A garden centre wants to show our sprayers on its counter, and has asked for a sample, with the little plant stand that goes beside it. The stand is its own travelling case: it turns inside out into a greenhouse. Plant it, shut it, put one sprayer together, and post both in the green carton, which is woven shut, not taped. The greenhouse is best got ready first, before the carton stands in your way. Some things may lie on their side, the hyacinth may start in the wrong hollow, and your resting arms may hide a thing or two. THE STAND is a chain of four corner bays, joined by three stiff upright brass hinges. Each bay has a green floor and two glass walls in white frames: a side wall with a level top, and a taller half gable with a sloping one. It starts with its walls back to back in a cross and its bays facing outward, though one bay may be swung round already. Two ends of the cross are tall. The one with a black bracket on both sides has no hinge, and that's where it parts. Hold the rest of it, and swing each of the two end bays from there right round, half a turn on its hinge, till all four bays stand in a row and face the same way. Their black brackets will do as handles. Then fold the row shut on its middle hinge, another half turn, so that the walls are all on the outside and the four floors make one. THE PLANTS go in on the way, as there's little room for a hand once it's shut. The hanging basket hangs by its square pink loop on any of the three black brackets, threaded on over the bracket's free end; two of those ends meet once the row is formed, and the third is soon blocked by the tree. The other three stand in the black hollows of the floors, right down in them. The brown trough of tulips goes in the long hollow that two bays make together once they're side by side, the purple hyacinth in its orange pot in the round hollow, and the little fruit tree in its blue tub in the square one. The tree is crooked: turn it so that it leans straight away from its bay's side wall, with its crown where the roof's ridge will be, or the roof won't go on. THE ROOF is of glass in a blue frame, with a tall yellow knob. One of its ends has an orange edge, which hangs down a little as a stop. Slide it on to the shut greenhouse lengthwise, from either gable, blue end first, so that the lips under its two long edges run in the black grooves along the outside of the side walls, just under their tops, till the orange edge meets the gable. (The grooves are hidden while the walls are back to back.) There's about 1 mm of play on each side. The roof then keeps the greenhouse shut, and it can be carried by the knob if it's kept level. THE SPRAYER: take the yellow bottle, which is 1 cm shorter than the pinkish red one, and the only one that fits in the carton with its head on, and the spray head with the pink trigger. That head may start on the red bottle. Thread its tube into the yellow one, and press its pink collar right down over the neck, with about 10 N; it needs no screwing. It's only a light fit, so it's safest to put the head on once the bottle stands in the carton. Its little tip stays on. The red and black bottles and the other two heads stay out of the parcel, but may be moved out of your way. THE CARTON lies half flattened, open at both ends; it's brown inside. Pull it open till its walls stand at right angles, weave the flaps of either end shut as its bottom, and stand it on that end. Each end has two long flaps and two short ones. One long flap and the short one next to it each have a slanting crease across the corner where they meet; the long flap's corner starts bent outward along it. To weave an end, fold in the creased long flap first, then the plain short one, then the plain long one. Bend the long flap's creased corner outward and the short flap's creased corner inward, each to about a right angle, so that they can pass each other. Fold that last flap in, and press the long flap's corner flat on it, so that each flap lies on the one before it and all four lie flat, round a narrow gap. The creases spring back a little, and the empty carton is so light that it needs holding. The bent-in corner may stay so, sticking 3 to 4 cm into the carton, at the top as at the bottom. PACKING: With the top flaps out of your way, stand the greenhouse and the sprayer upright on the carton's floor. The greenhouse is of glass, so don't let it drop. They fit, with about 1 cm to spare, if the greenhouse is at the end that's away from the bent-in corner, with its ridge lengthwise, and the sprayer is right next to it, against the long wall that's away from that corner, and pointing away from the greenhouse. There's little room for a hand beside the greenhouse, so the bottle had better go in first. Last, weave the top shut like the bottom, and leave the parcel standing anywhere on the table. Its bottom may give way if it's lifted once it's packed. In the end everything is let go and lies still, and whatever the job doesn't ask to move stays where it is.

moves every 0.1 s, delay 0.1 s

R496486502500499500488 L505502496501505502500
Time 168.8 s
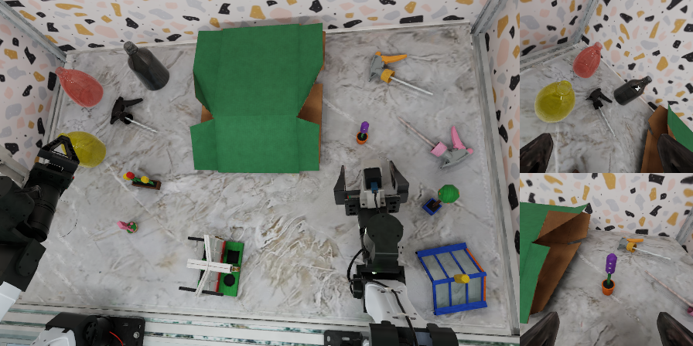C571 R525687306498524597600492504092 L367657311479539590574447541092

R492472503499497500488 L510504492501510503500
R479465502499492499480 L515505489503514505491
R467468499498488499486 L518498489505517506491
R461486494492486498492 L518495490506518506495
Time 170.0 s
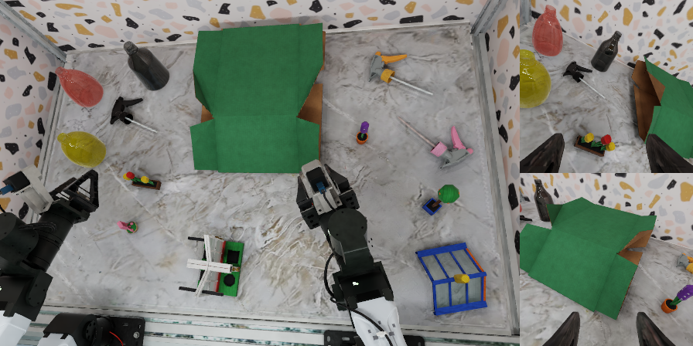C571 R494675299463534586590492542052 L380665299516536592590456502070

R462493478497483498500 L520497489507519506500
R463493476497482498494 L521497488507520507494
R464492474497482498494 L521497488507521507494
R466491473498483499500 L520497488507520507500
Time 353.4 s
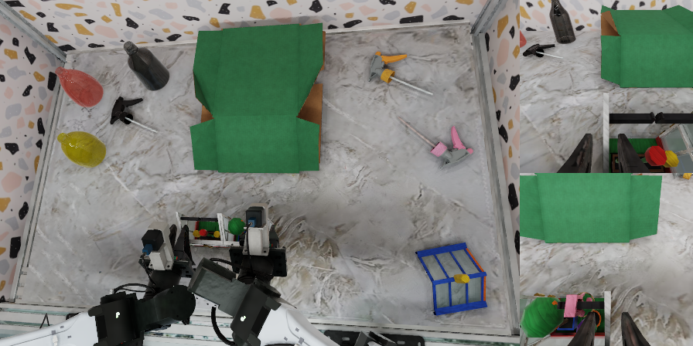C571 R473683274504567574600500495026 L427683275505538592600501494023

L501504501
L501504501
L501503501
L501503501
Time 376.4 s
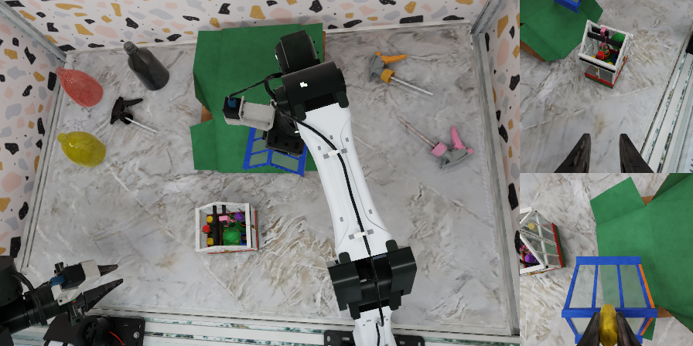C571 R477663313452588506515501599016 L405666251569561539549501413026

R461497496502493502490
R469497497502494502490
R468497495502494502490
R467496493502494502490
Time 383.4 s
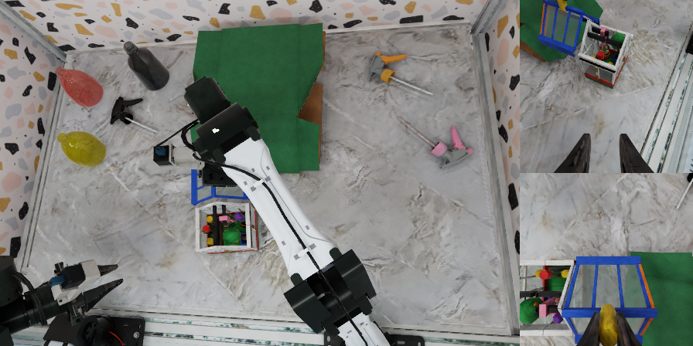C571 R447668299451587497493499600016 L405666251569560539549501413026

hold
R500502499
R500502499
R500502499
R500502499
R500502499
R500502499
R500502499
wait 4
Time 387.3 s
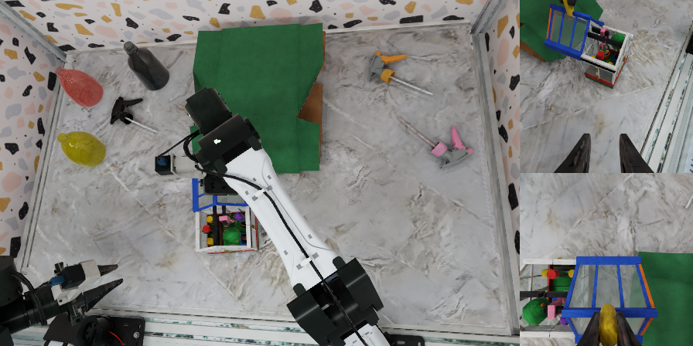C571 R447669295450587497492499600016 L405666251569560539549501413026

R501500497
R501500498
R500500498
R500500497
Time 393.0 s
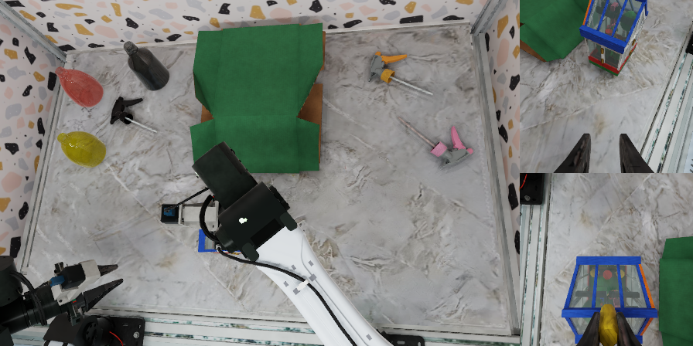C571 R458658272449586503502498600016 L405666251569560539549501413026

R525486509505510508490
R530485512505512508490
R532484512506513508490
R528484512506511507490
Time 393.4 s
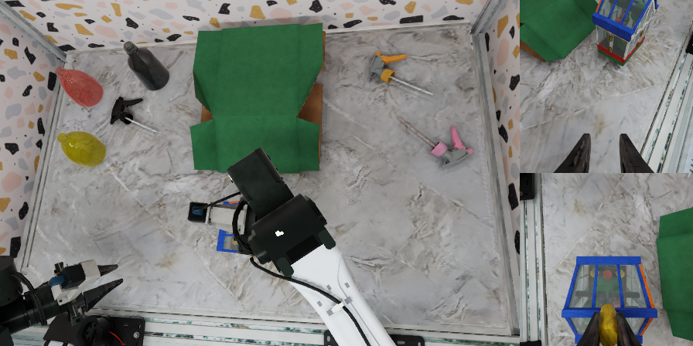C571 R470659271449586509515499599016 L405666251569560539549501413026

R529484511506511507490
R531486511506511506490
R529488510506510506490
R532488509506510505490
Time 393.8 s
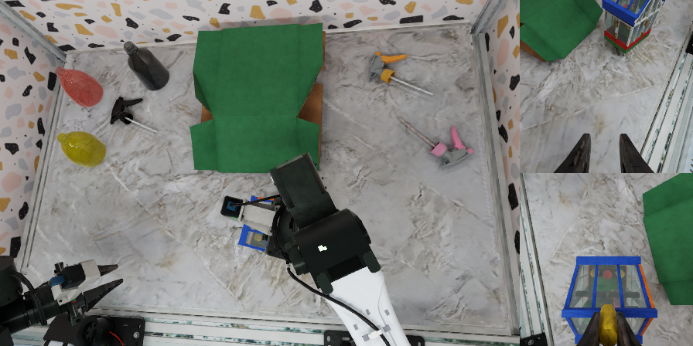C571 R482659271451586517530498595016 L405666251569560539549501413026

R533488509506509505490
R530488509506508505490
R531489508506508505490
R531489507506507505490
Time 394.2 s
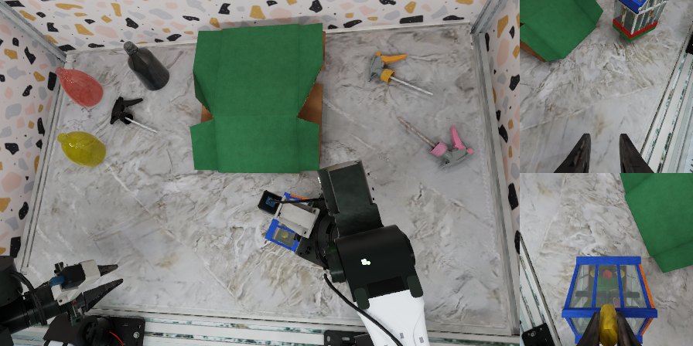C571 R494659271455586523543498590016 L405666251569560539549501413026

R529490507506506505490
R531490507506507504490
R532490506506507504490
R529490506506506505490
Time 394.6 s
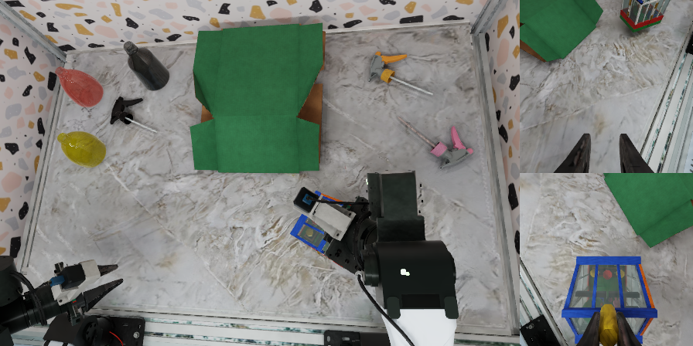C571 R508659271459586530557498582016 L405666251569560539549501413026

R531490506506506504490
R532491506506506504490
R529491506506505504490
R531491506506505504490
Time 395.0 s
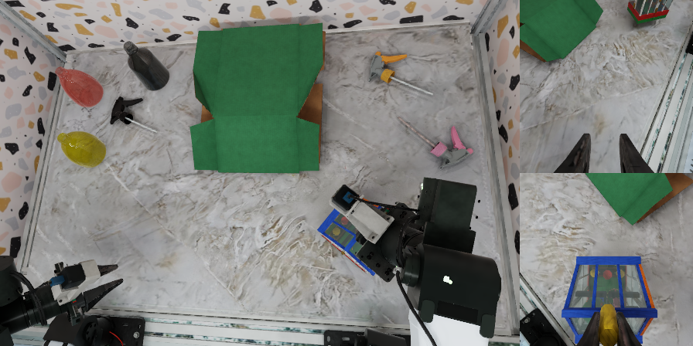C571 R521659269465587535568498574016 L405666251569560539549501413026

R532490507507506504490
R530490508506505504490
R532490509507506503490
R535488510507506503490
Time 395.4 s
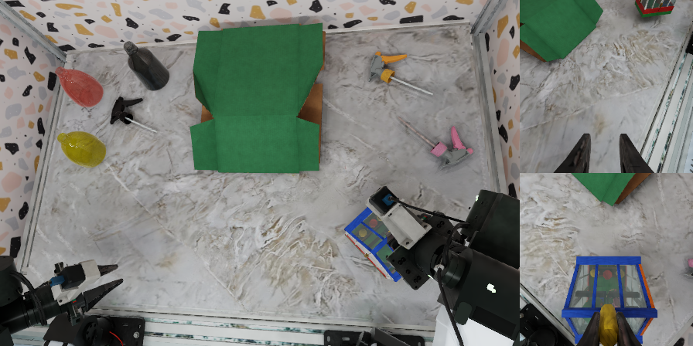C571 R531660268469587538575498566016 L405666251569560539549501413026

R533486511508506503490
R536484512508507502490
R538485512508507502490
R535485512508507502490
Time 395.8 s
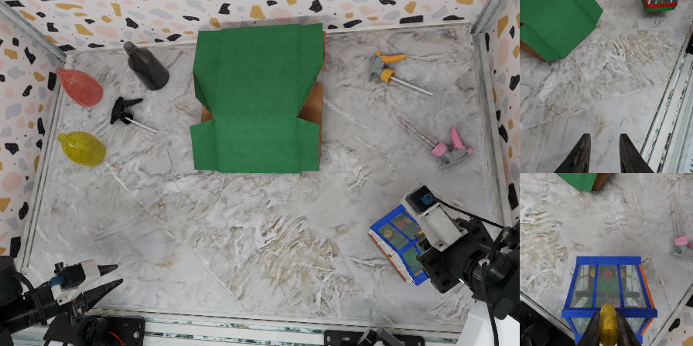C571 R543661267473587541583499556016 L405666251569560539549501413026

R533487511508506502490
R531488511508505502490
R529490511509505501490
R528492512509505501490
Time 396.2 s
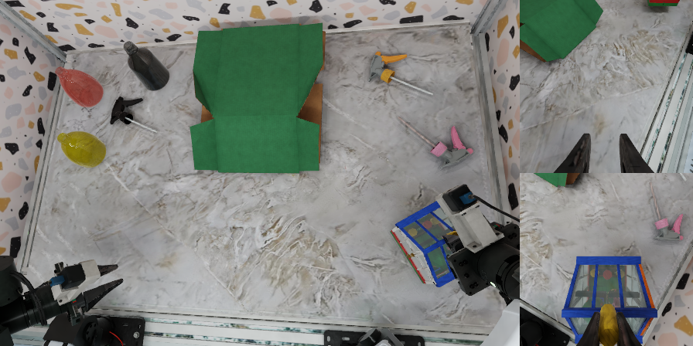C571 R554661266478587543588499547016 L405666251569560539549501413026

R520495513509502501490
R515498513508501501490
R509501514508499501490
R506504512508499502490
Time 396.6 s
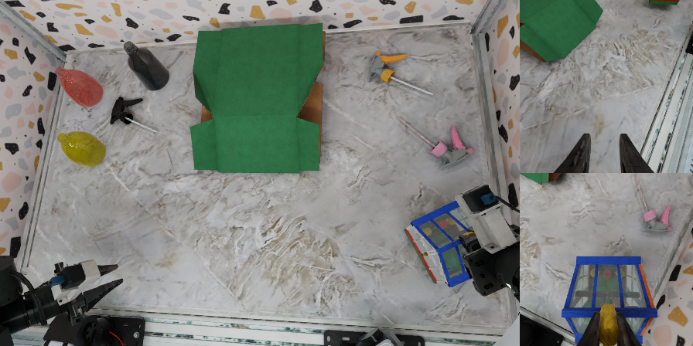C571 R560662266481587545591498542016 L405666251569560539549501413026

R504504511508499502490
R503502510507499502490
R504498511508498502490
R504496511508498501490
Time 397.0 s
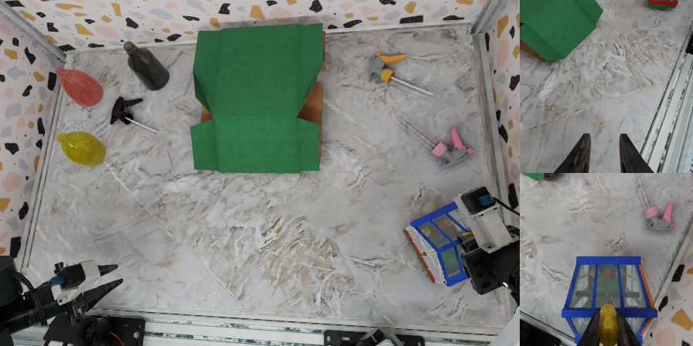C571 R560666266480587545591499542016 L405666251569560539549501413026

R504497511508498501490
R503498510508498502490
R502499510508499502490
R502498510508499502490
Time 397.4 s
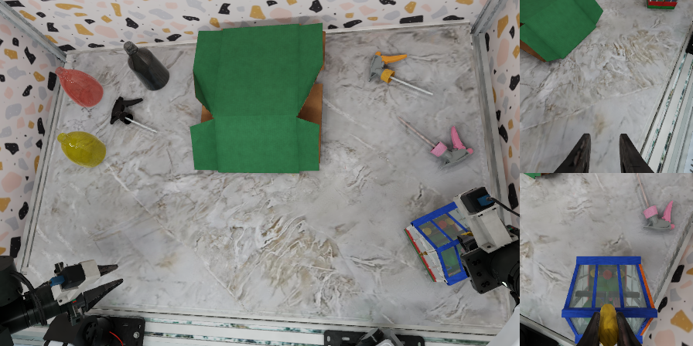C571 R560668266481587545591498542016 L405666251569560539549501413026

R502498509507499502490
R502497507505499502490
R502500504503499502490
R502502502501499502490
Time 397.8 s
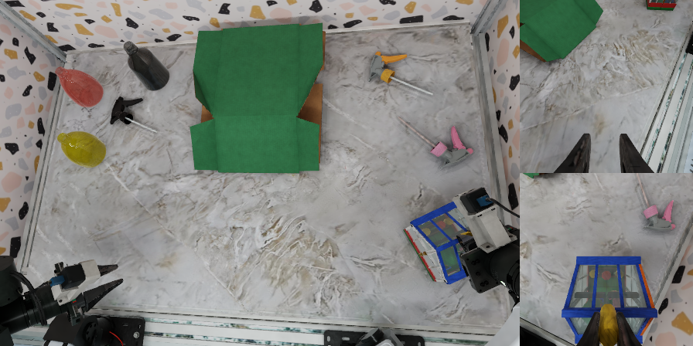C571 R560668267481587546591498542016 L405666251569560539549501413026

R502504500500499502490
R502506499499500502490
R502506499499500502521
R502505499499500502521
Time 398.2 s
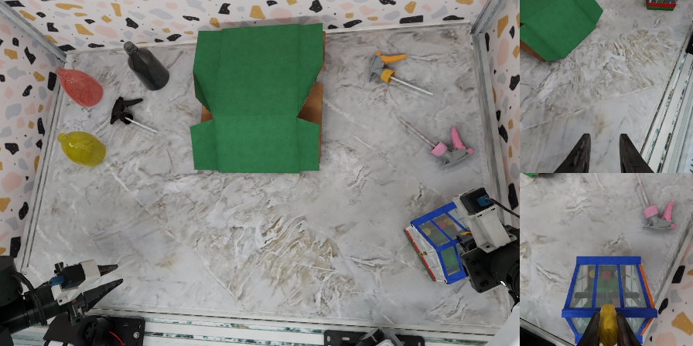C571 R561669267481587546591498542018 L405666251569560539549501413026

R502504499499499502518
R502504499
R502504499
R502504499
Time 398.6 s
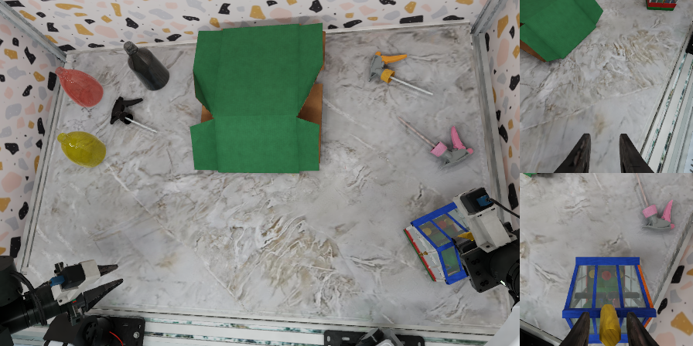C571 R561669267481587546591497542035 L405666251569560539549501413026

R502504499
R502504499
R501504499
R501503499
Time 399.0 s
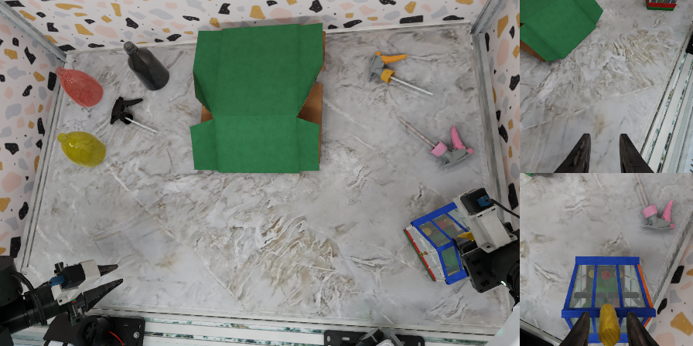C571 R561669267481587546590497543036 L405666251569560539549501413026

hold
hold
hold
hold
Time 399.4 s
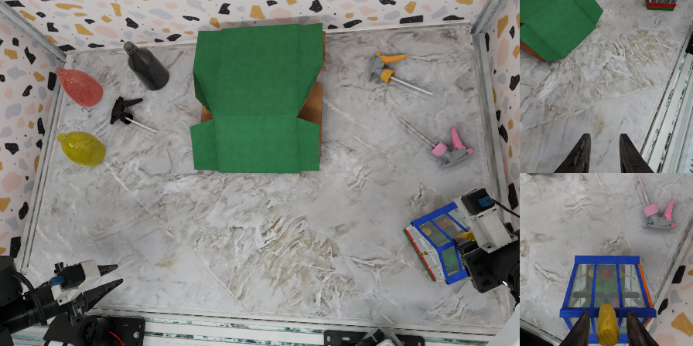C571 R561670267480587545590498543036 L405666251569560539549501413026

hold
hold
hold
hold
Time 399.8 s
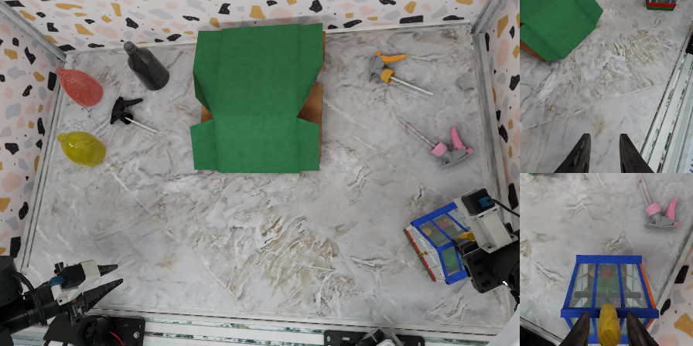C571 R561670267479587545590500543036 L405666251569560539549501413026

hold
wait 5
R501486497 L504505513496500500500
R503472493 L507510525492499499500
R502466489502501500500 L509514538488498498500
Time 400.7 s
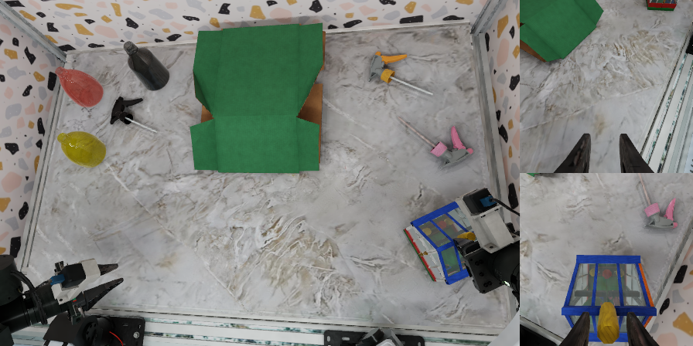C571 R563666266480587545591498542036 L406667253570562537548498412026

R497469485502501501500 L509516545487497498500
R491477484501501502500 L508513545490496498500
R492486498504504503500 L509510545491497498500
R494492512507508504500 L510505547493497498500
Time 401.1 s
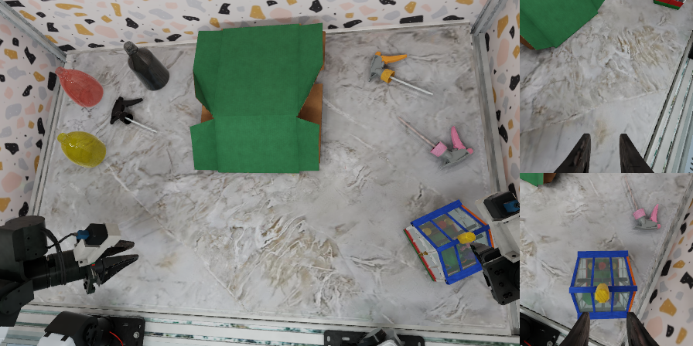C571 R564658264482586548592497540036 L409674263569567526550482415026

R498498521508511505500 L511503547493497498500
R502501532508514507500 L511504547493497497500
R504502541508515508500 L512506545491498497500
R505502545509515509500 L512507543490498497500
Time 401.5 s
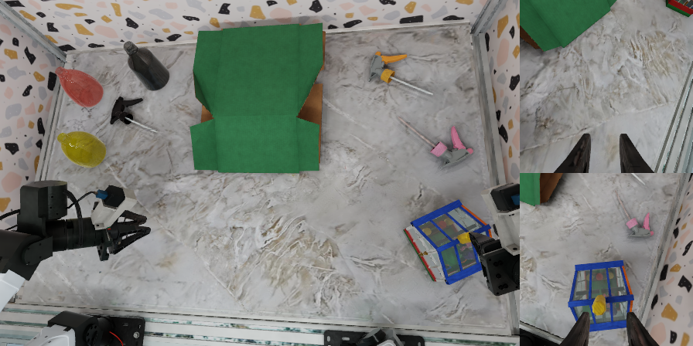C571 R563657269483582555595499532036 L411678277569570520552471420026

R506503549509515511500 L513508542489498496500
R505505551508515513500 L514508541488498495500
R504503552508514513500 L515509539488499495500
R500502552508514514500 L515510538487499495500
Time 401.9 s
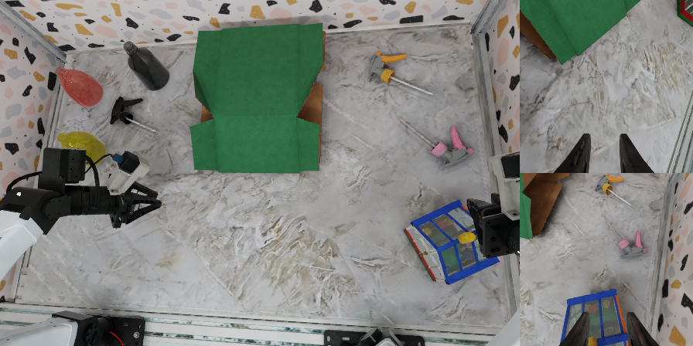C571 R565658284482575564598507519036 L415683293569571512554460426026

R497501552508513515500 L515510536486499495500
R495501553508512516500 L515511534484499496500
R492501553507511516500 L515513530483499496500
R490501552507510517500 L515514527482499496500
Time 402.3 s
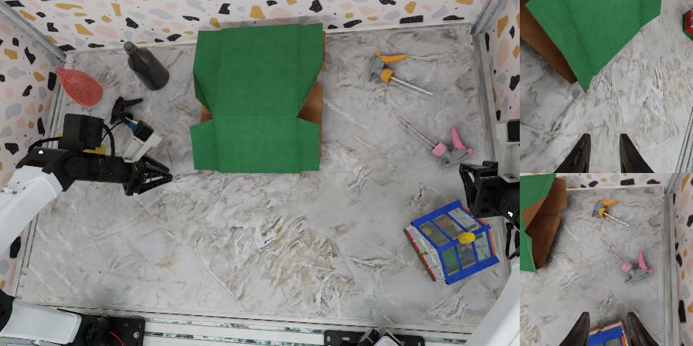C571 R563659299478568570597521510036 L419687308571571507555452432026

R487499552507510516500 L514514525481499496500
R492497538506508512500 L511510513484499497500
R490497537506507512496 L510509506485500497500
R487498539506506513500 L510507502486500497500
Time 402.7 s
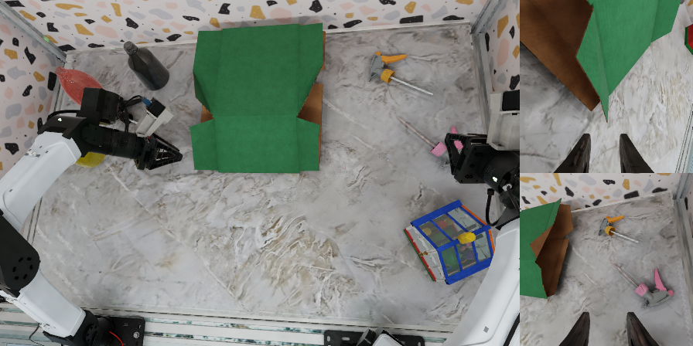C571 R560659309474563573594533505035 L421690318572570501555445437026

R481499546506506515500 L511508508486500497500
R484499536505504511500 L509509503488500497500
R484497535505504512500 L507508495490500498500
R482495537505505513500 L506505490491500498500
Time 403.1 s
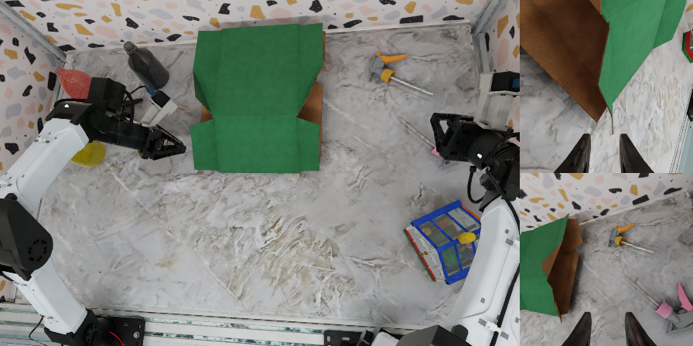C571 R555661320468557576589546502033 L423691322572569497555440442026

R476496543506504515500 L506503491493501498500
R481495535505503511500 L506504492494501499500
R480493534506503511500 L506504493494501499500
R478491536506503512500 L506504493494501499500
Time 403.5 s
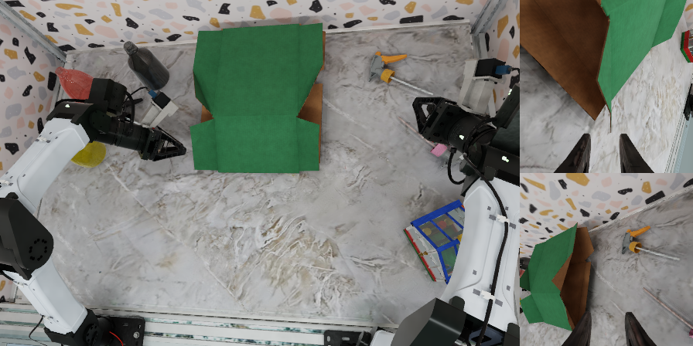C571 R548664329462553576581558500033 L423691321573569496555439443026

R472492541506503514500 L506504493494501499500
R477492533506502511500 L506504494495501499500
R477492531505502511500 L506504494495501499500
R475491532505502512500 L506504494495501499500
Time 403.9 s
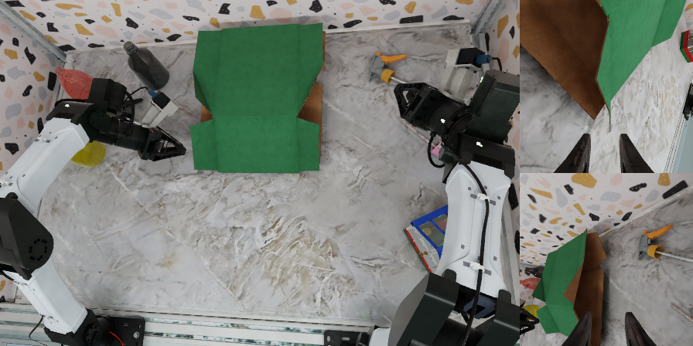C571 R540665338456547576573569499033 L422691321572569496555439443026

R469494537505502514500 L506504494495501499500
R474494530505501511500 L506504494495501499500
R473495528505501511500 L506504494495501499500
R473493529505501512500 L505504495495500499500
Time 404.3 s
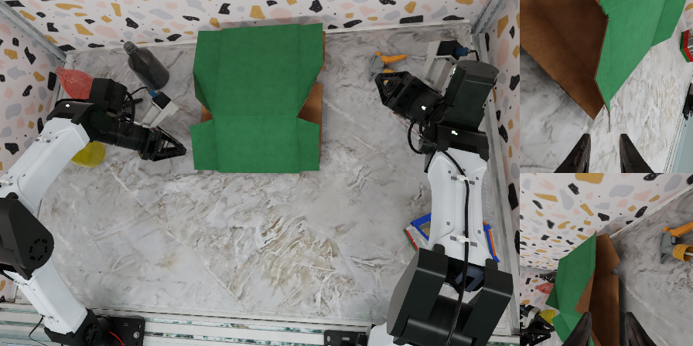C571 R531668345450543575563578498033 L423691321572569495554438443026

R467495533505500514500 L503504496496500499500
R472494526505500511500 L501502498
R470496524504500511500
R470496524504500511500
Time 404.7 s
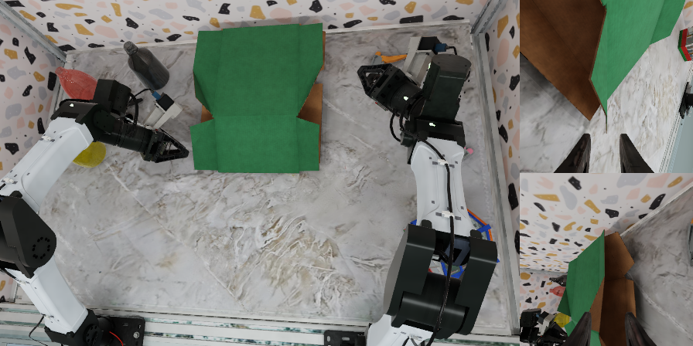C571 R523671351444538574553585497033 L424692320573568493554436445026

R465500528504500513500
R471500522504499510500
R473503520504500509500
R478500520505500508500
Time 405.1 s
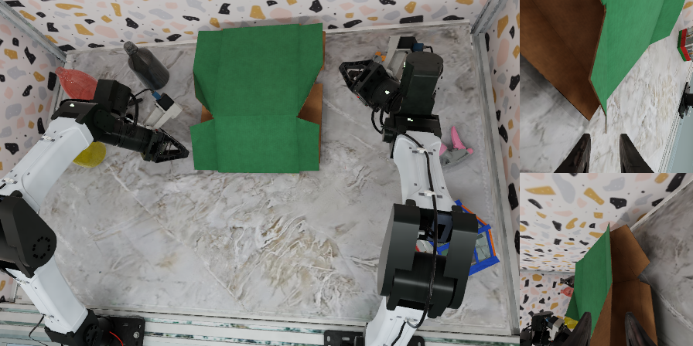C571 R515676356439534572544590495033 L424692320573568492554436445026

R478500521506501507500
R478502519505500507500
R481499515505500506500
R486497515506501504500
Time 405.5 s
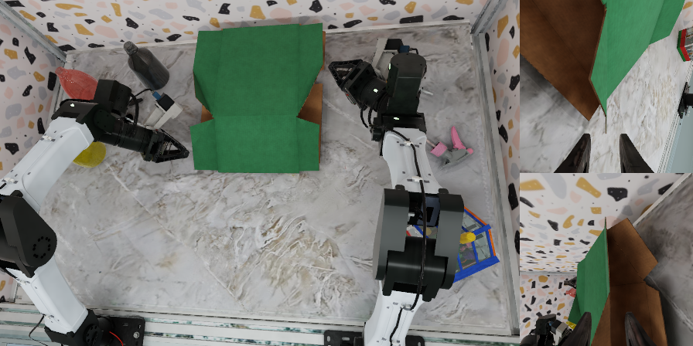C571 R509681361436530571537593494033 L424692320573568492554436446026

R490495514507501503500
R491496513507501502500
R492498511507501501500
R491498510506501501500
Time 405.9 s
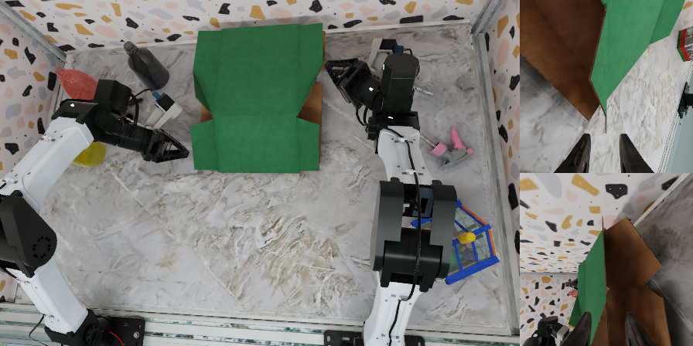C571 R508683363435528571534594494033 L424692320573568492554436446026

R491498510506501501500
R491498511506501501500
R492496510506501500500
R494494508506501500500
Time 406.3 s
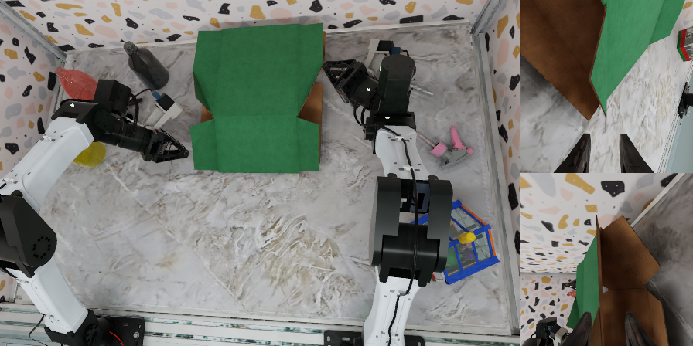C571 R507685364435528571533594494033 L424692320573568492554436446026

R495492507506501500500
R495492507506501500500
R495491507506501500500
R495492507506501500500
R495493506506501500500
